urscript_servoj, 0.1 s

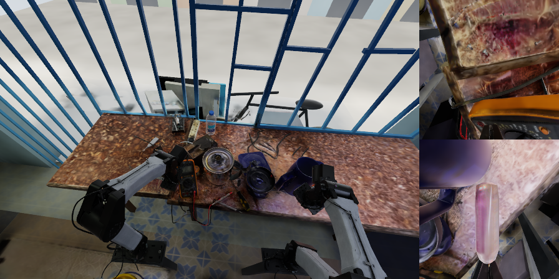R joints -12 61 53 -66 1 43, 204 -358 153, 27 -8 -96, -80 -57 -17, 3. L joints -24 91 64 -60 -2 -99, 266 202 96, 8 1 -100, 96 -25 7, 4. Camera -83 30 858, 65 2 -76, 6 -100 2
servoj([-0.2166, 1.0679, 0.9228, -1.1476, 0.0201, 0.7452]) # right
rq_move(246) # right
servoj([-0.4103, 1.5817, 1.1169, -1.0387, -0.0406, -1.7272]) # left
rq_move(244) # left

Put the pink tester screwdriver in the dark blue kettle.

servoj([-0.1121, 1.0554, 1.1552, -1.3489, -0.1714, 0.6577]) # right
rq_move(255) # right
servoj([-0.7178, 1.5651, 1.1365, -1.0971, -0.1574, -1.5380]) # left
rq_move(255) # left
